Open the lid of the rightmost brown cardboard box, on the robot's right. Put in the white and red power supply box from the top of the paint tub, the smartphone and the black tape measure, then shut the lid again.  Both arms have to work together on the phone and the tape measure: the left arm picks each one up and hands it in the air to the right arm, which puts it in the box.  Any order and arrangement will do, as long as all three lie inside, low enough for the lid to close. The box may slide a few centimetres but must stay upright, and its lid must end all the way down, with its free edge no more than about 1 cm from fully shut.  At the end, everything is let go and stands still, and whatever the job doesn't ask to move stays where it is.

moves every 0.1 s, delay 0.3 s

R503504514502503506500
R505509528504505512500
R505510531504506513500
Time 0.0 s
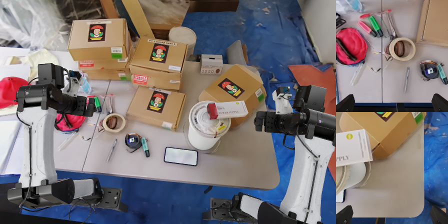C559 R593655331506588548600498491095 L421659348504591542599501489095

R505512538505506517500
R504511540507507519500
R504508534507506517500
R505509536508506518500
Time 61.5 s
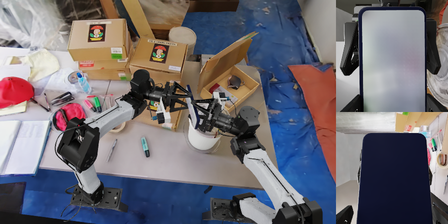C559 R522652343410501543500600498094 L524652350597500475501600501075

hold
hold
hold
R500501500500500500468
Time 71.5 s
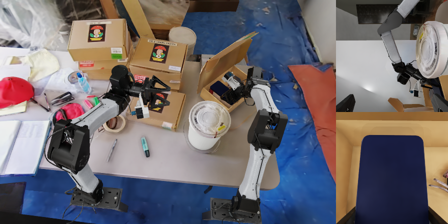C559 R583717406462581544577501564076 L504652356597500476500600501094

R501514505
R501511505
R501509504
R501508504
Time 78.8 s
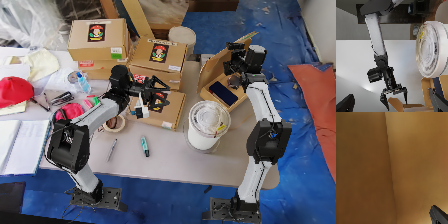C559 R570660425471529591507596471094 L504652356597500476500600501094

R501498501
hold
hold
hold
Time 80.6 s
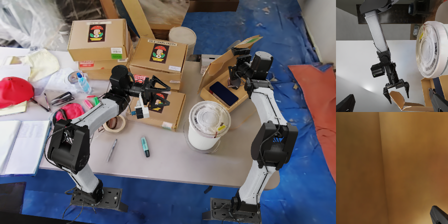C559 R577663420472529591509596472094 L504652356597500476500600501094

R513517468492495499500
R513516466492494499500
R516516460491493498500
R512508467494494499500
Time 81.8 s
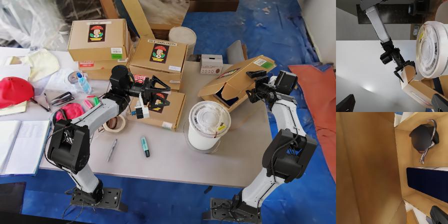C559 R598681398470551581520586454095 L504652356597500476500600501094

R506523473487493497500
R506529476486493496500
R507533476484493496500
R509542476482494495500
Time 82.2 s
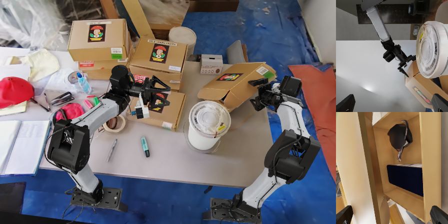C559 R602688390470561573527579445095 L504652356597500476500600501094

R510545476480494493500
R508539479482495493500
R506540481482495493500
R505541483481495492500
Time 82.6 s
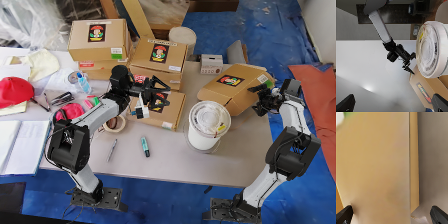C559 R606698386469572563535570437094 L504652356597500476500600501094

R503533486484496494500
R501534488485497494500
R497533489486497494500
R496523492489497496500
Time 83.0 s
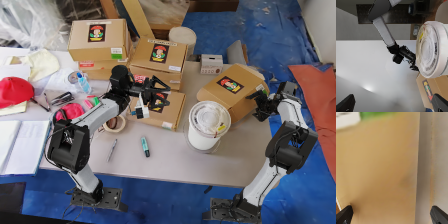C559 R609711383474583549543556429094 L504652356597500476500600501094

R497513493492498498500
R495512492493499500500
R495512492493500500500
R499494484493500501500
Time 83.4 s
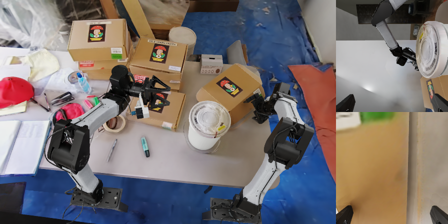C559 R610718382477588542548548427094 L504652356597500476500600501094

R504475477493500501500
R507459472494500501500
R510445471497500501500
R511441471
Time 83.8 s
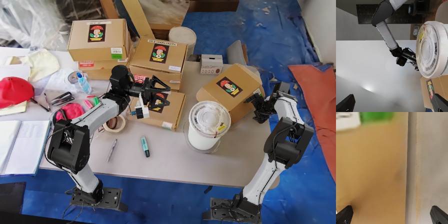C559 R610718381478589539550545426094 L504652356597500476500600501094

R509440472
R504449476
R500458478
R498468480499500503500
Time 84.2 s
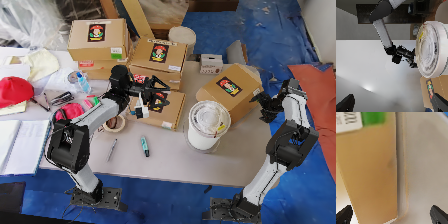C559 R614707376479591536550542424094 L504652356597500476500600501094

R497472482499500503500
R497475485
R496477489
R496480490
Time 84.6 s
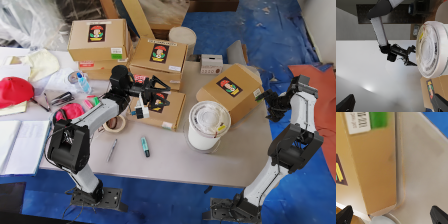C559 R616699373479591535551541424094 L504652356597500476500600501094

R496481491
R497480492
R497480492
R497482494503501501500
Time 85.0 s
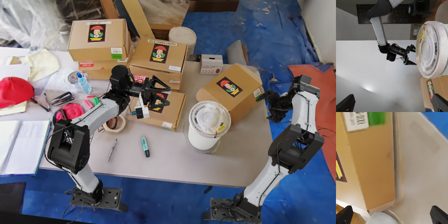C559 R616698372478592534551540424094 L504652356597500476500600501094

R497486497
R497493499
R498501500
R499505500
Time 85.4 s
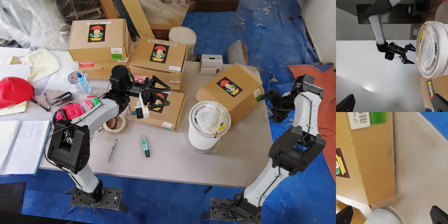C559 R616694370479591535550541424094 L504652356597500476500600501094

R500505500
R500505500
R500505500
R500505500
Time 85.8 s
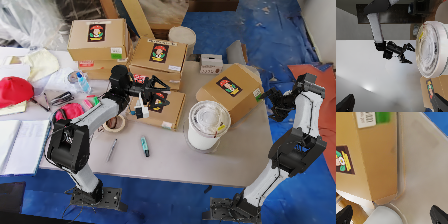C559 R616692370478590537550543425094 L504652356597500476500600501094

R500505500
R500505500
R501505500
R501504501
R501503501
R501503501
R501503501
R500503500
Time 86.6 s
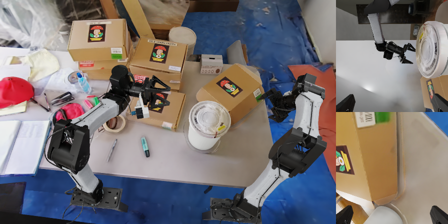C559 R616692370478590537550543425094 L504652356597500476500600501094

R500502500
hold
hold
hold
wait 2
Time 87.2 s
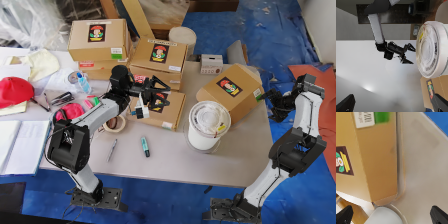C559 R616693370478590536550543424094 L504652356597500476500600501094

hold
hold
hold
hold
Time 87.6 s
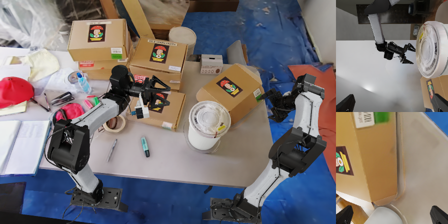C559 R616693370478590536550543424094 L504652356597500476500600501094

hold
hold
hold
hold
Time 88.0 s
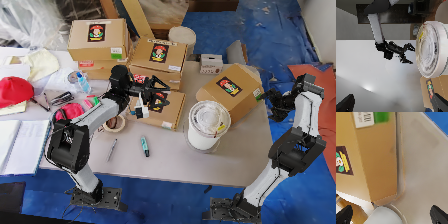C559 R616693370478590536550543424094 L504652356597500476500600501094

done
